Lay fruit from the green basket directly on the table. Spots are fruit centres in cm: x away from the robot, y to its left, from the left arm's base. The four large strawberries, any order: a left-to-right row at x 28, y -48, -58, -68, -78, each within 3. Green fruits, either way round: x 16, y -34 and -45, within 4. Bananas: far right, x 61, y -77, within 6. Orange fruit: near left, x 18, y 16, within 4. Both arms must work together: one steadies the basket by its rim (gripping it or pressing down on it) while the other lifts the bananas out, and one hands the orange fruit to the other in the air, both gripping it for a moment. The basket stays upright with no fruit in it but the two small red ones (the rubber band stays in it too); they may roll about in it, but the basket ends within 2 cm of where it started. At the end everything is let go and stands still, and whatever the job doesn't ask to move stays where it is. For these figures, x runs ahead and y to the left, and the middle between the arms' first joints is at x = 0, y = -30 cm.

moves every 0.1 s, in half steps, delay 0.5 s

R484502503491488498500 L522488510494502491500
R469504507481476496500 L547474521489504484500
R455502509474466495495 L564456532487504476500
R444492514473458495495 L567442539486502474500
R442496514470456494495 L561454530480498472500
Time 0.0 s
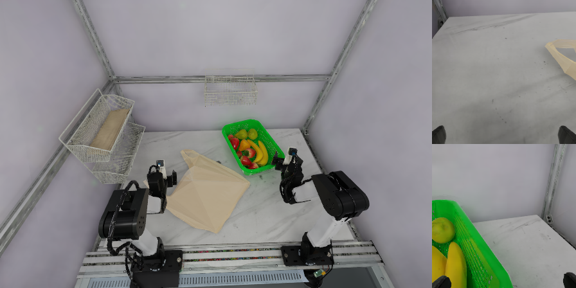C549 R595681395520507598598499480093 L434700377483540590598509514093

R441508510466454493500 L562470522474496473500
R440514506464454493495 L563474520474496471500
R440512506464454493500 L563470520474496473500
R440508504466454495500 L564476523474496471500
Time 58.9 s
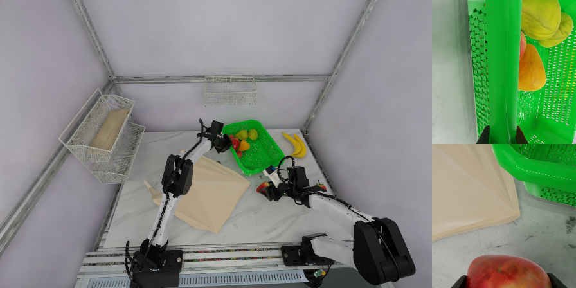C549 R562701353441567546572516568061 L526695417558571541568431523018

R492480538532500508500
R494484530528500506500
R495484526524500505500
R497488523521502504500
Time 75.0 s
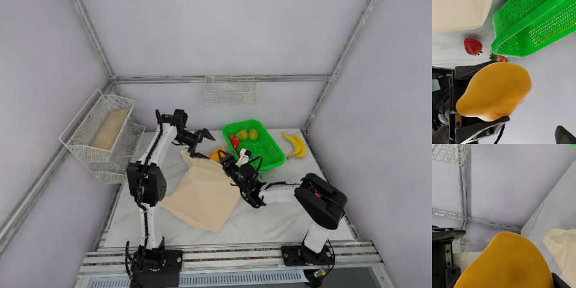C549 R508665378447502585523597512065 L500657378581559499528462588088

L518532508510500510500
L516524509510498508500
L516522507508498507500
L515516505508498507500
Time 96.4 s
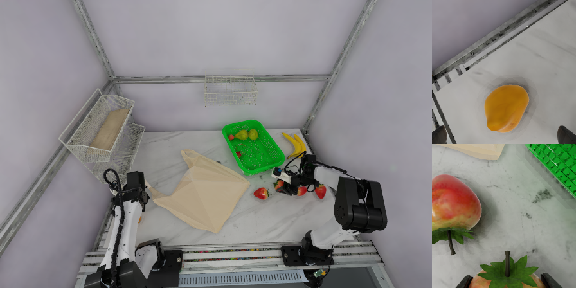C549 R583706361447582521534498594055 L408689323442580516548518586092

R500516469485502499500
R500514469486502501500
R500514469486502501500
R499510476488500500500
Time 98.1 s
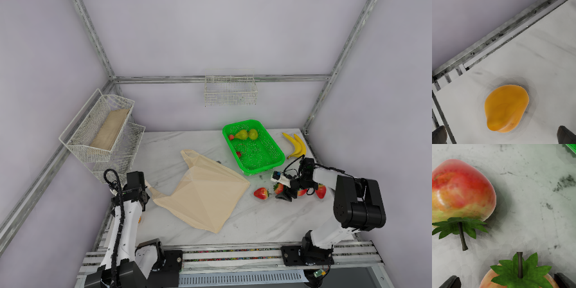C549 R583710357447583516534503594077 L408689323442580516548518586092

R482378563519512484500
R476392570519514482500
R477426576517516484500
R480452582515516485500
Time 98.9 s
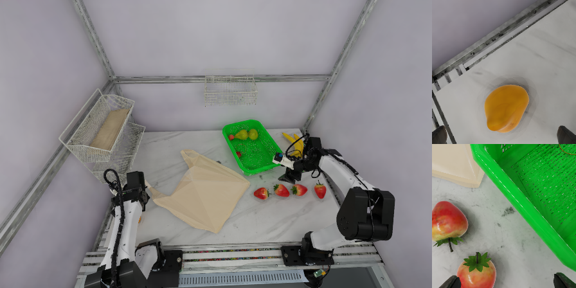C549 R581681371457585531537485592077 L408689323442580516548518586092

R477468617530514488500
R475470617532514489500
R475472615532514489500
R473474614532514489500
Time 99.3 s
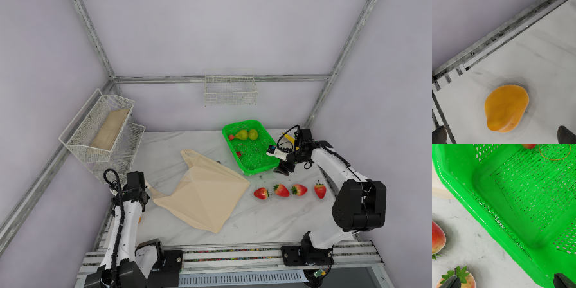C549 R578682379464587532540483590077 L408689323442580516548518586092

R473474618532512489500
R471476618532512489500
R473480616533512491500
R473484614535512491500
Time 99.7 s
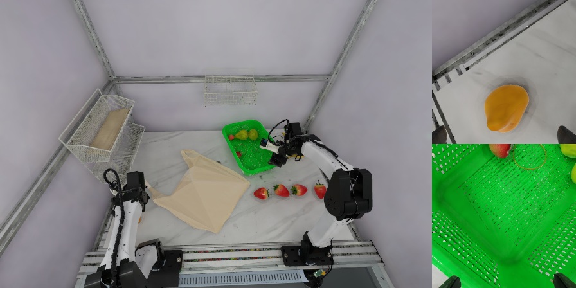C549 R574683392472587539541474587077 L408689323442580516548518586092

R470484612535512491500
R469482615535512491500
R469478617537512492500
R469478617537514492500
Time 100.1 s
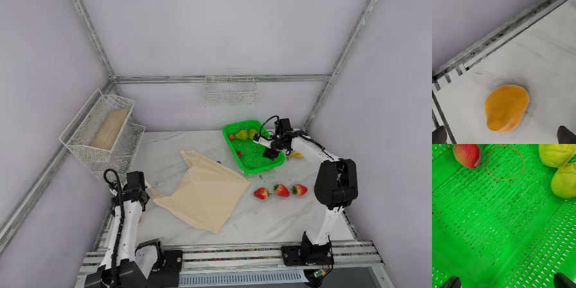C549 R570686407480586547542464583077 L408689323442580516548518586092

R471476608535512493500
R472472600534512495500
R475468587532510495500
R481460567529508500500
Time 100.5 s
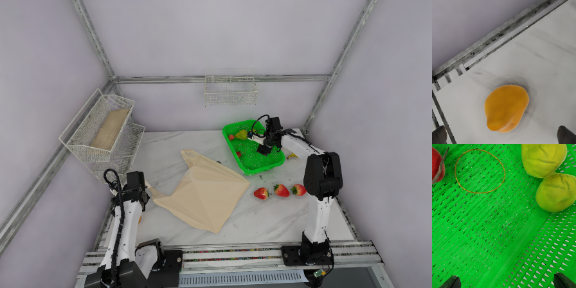C549 R566691419488584554541455579077 L408689323442580516548518586092

R482460561527508501505
R481460557525506501505
R479460557525506501500
R478464552523506501500
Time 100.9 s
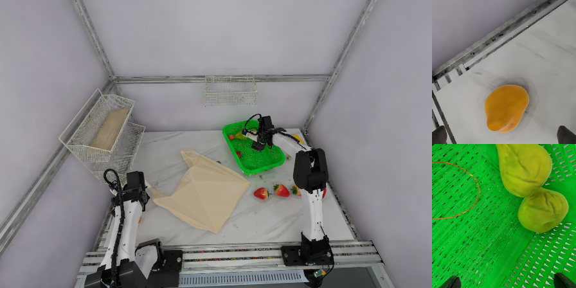C549 R563695430494580560541448575077 L408689323442580516548518586092

R481466547523506501500
R481466547523506501500
R481464545523504503500
R481462547523504503500
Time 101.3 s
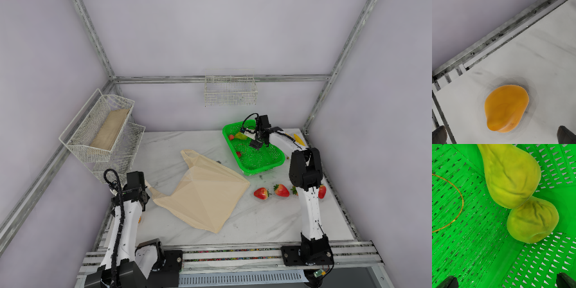C549 R562695435496578562541444572081 L408689323442580516548518586092

R480458541521504504500
R481456539522504506500
R482456532520504506500
R485460528519502504500
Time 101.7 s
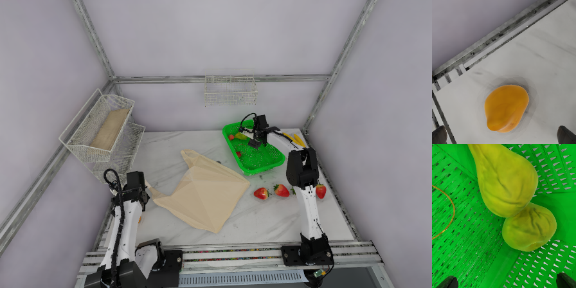C549 R561697438499577563541442571081 L408689323442580516548518586092

R485460528519502504500
R485460528519502504500
R485462526517502505500
R488468521513502505500
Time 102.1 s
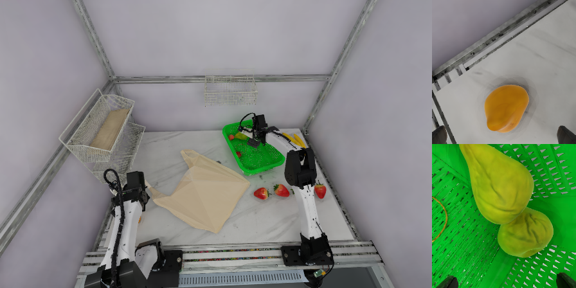C549 R561697440499576565541441570081 L408689323442580516548518586092

R495478515509502504500
R499492506
hold
R502504500
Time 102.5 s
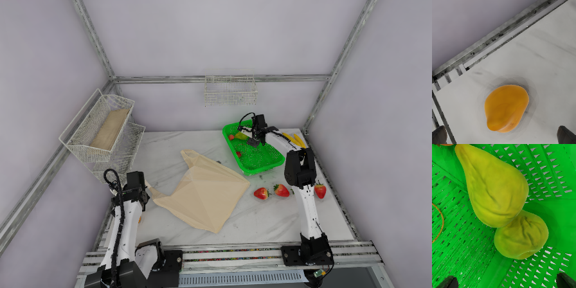C549 R560695441499574567541439568081 L408689323442580516548518586092

R504504499
R502504500
R502504500
R502504500
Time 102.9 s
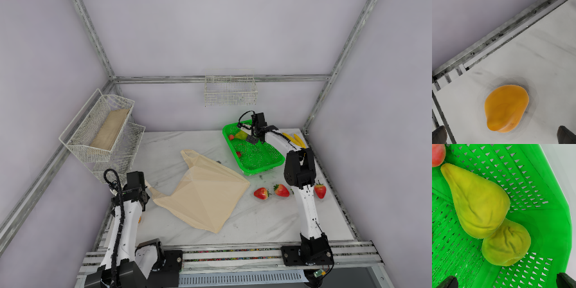C549 R558691443498570571543436564081 L408689323442580516548518586092

R502504500
hold
hold
hold
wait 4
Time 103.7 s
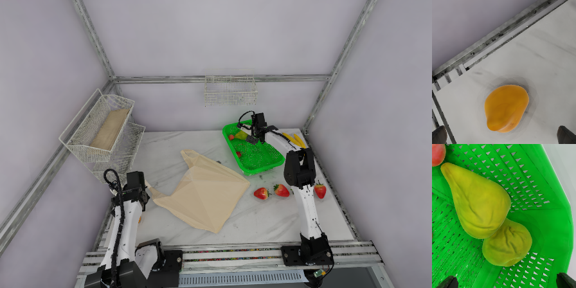C549 R558692443498571571543436564081 L408689323442580516548518586092

R510518516500500498500
R521536534499500496500
R524554548499500494500
R533566550498500492500
R529558543496498493500
R521546532497498495500
R511528522
R507520515
R506514509497496496500
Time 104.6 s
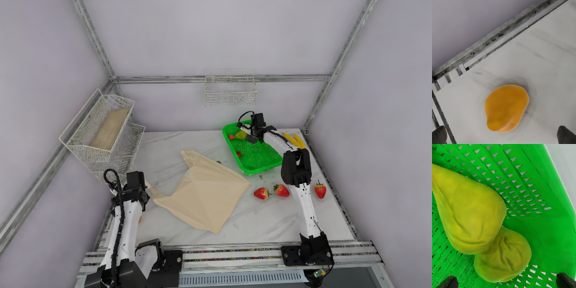C549 R560698451500570572543435563081 L408689323442580516548518586092

R505514505497496496500
R506512501495496497500
R505510497496496499500
R505508497
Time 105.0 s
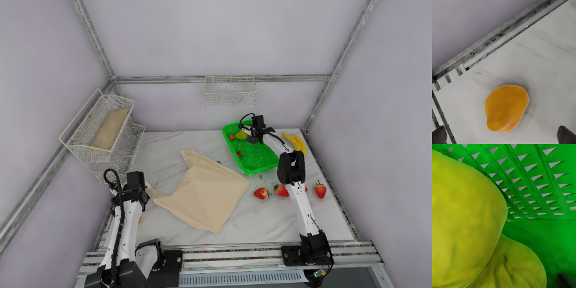C549 R563705456501569572543435562081 L408689323442580516548518586092

R507508494
R507508494496496499495
R507508494497496496495
R507508494497498496491
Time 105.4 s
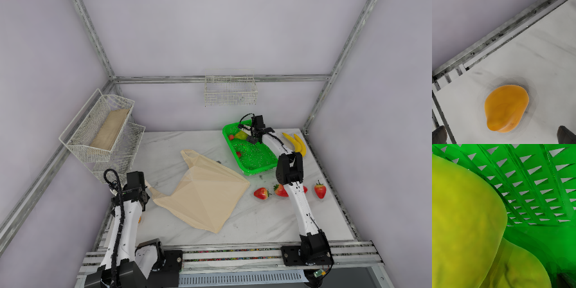C549 R563705457501569572542434562081 L408689323442580516548518586092

R504502497498498498491
R504498497498500498491
R504496499500500500491
R504496499500500500491
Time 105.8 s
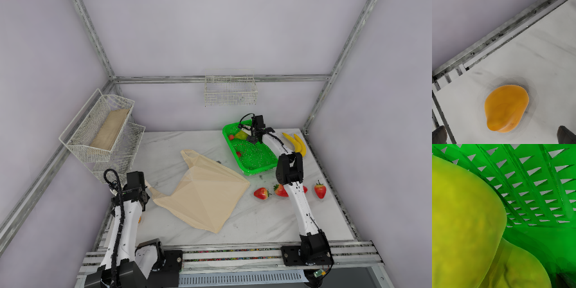C549 R563706457501570572542435563078 L408689323442580516548518586092

R504496497500500500491
R504496499500500500491
R502496500500500500495
R502496498500502500495
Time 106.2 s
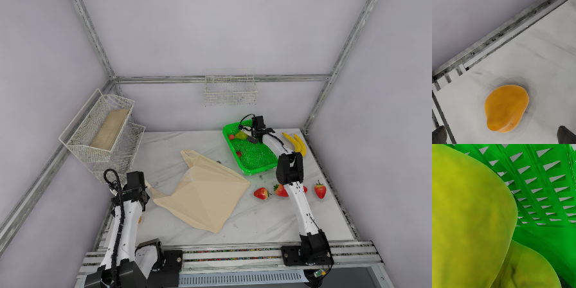C549 R563707457500570571541435564067 L408689323442580516548518586092

R505476495500502500495
R507456492500502500506
R507416486502502500500
R508376482506500501500
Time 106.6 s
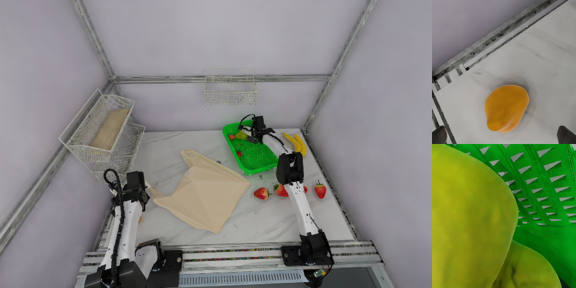C549 R563707457500570571541435564066 L408689323442580516548518586092

R499334474515500503500
R492352483517500503500
R481348475519500504500
R481402486515500503500
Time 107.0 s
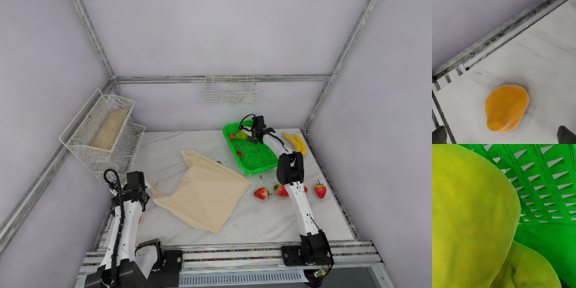C549 R564707456501572570541436565066 L408689323442580516548518586092

R483450487506500501500
R483472495
R482482500
R480478502507500503500
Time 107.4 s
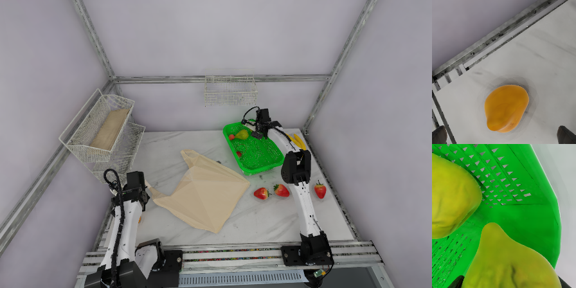C549 R566686452500569572541434563066 L408689323442580516548518586092

R480476504509500502500
R481476506509500502500
R483476506509500502500
R489476508509500504500
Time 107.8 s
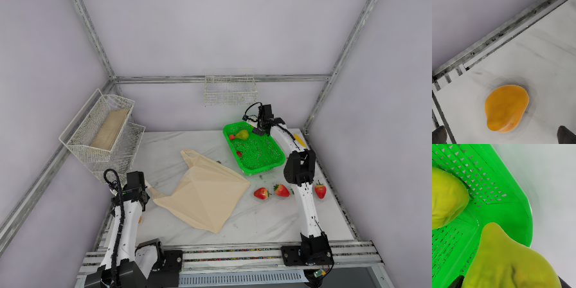C549 R567683450500570572541434563066 L408689323442580516548518586092

R498478509507502503500
R504480507507502503500
R503482505
R503492504
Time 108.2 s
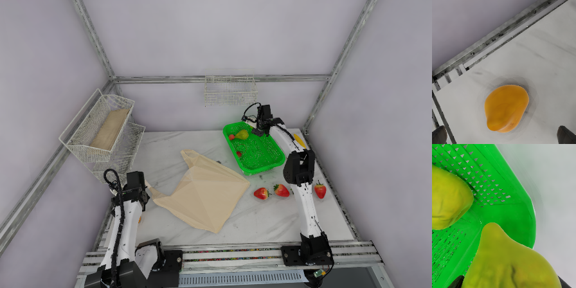C549 R564683449500569572541434563066 L408689323442580516548518586092

R504494501
R504494499
R504494499
R502496500
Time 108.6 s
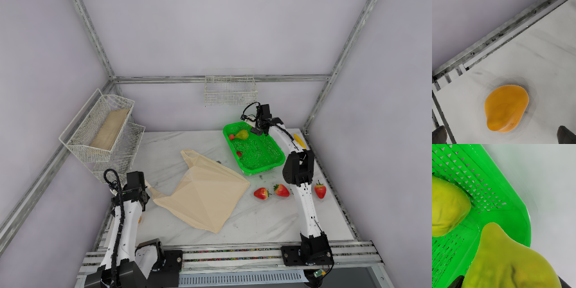C549 R564681450500567574542433561066 L408689323442580516548518586092

hold
R500504500
R500508498
R500508498
R500508498
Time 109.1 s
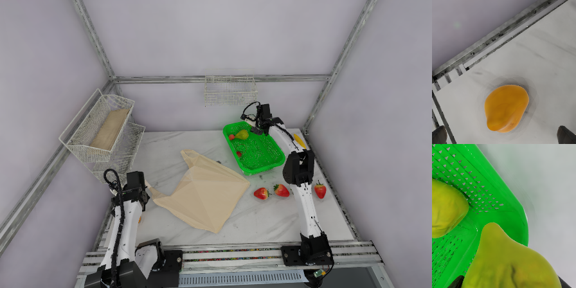C549 R564680450500567575542432561066 L408689323442580516548518586092

R500504469493504506500
R498498439490508510500
R497490417487512515500
R493472416492514518500
R485468417494514522500
R483484416490514520500
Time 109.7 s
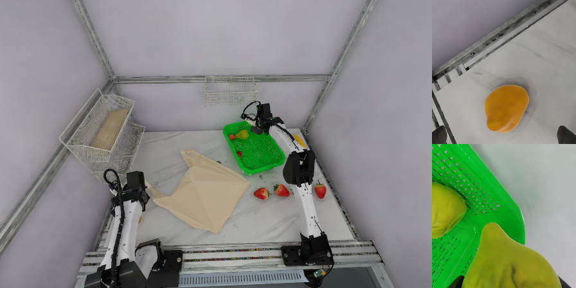C549 R564680450500567574542433561066 L408689323442580516548518586092

R484498413486514521500
R486506411484514520500
R489512406479514519500
R488512402479514519500
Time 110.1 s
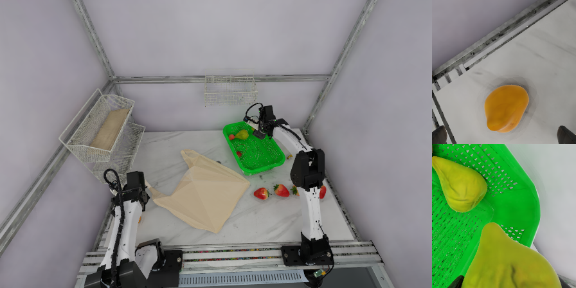C549 R566677437500572570550439562066 L408689323442580516548518586092

R487516399477514519500
R486522395475512519500
R486526395473512520500
R486530395473512520500
